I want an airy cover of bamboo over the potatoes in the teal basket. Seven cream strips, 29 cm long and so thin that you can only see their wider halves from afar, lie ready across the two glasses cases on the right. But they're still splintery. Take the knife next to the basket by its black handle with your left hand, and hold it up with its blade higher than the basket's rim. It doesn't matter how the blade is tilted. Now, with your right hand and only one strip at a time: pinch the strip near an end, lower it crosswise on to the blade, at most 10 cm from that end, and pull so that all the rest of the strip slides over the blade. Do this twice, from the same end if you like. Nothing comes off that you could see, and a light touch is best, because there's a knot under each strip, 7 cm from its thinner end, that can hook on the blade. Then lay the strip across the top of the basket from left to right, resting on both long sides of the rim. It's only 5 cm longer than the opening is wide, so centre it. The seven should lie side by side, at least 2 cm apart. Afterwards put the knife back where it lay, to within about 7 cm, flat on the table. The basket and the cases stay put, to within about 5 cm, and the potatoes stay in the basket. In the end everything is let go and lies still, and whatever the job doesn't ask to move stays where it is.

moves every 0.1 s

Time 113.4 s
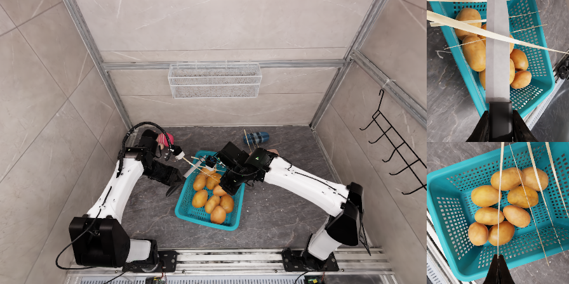C550 R511675341466592522552499586001 L470673343559580510572453450024

R472496523
R472497523502500503500
R471496525503499504500
R464495530503499505500
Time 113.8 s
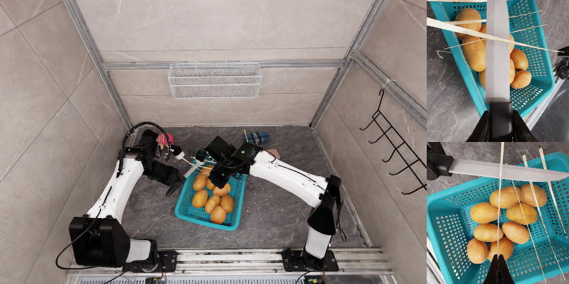C550 R501676348465591523552498586001 L470673343559580510572453450024

R472498525503499503500
R485502515501500501500
R496505507500500499500
R501506503500500499500
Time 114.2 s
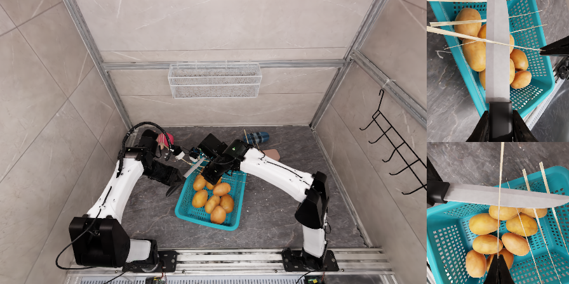C550 R496677351464590523552498586001 L470673343559580510572453450024

R503510502499500498500
R504512501498499497500
R505513500498499497500
R511511496498499496500
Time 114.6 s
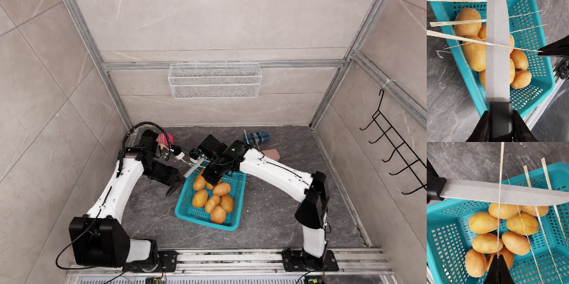C550 R496679351465591523552499586001 L470673343559580510572453450024

R518513491498500495500
R529512482497500494500
R537510476496500493500
R541505473497500493500
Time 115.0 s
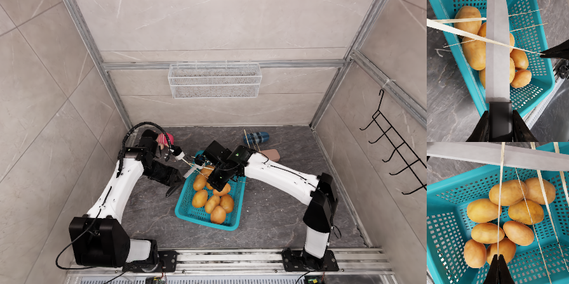C550 R504683346470593519551499586001 L470673343559580510573453450024

R541502473497500494500
R534499479498500496500
R533500480499500497500
R534501479499500498500
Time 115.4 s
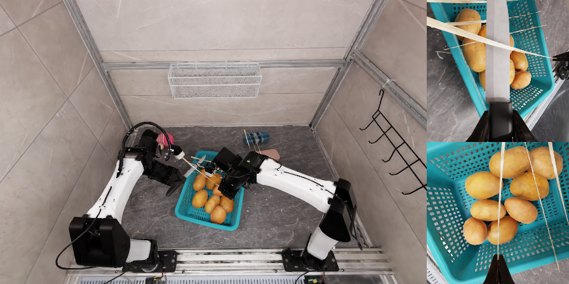C550 R515685338475595516551499586001 L471673343560580511572453450024

R535502477500500498500
R535501477500500498500
R534503477
R532504478500500498500
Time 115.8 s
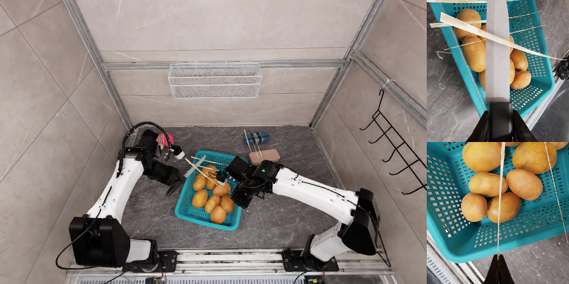C550 R527687330477596515551499586001 L471673343560580511572453449024

R533507477
R532508477500500498500
R529509479
R528508479
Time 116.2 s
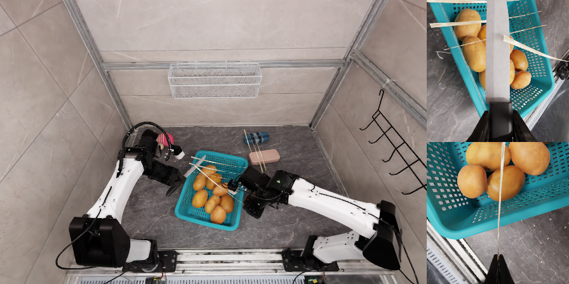C550 R537690323479597514551499586001 L471673343560580511572453449024

R531510477
R525507481
R520501490498500497500
R516497497496500493500
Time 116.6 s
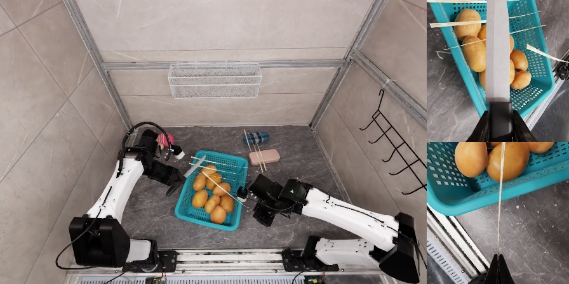C550 R545692317480597513551499586001 L471673343560580511572453449024

R521497508493500489500
R525494518492500487500
R511494528494493490500
R496497530496485494500
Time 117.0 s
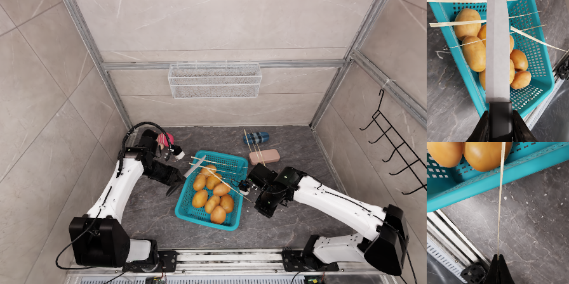C550 R549692324491599508552498585001 L471673343560580510572453450024

R486498527498482497500
R482498529499480499500
R478496532500479500500
R478496531500481501500
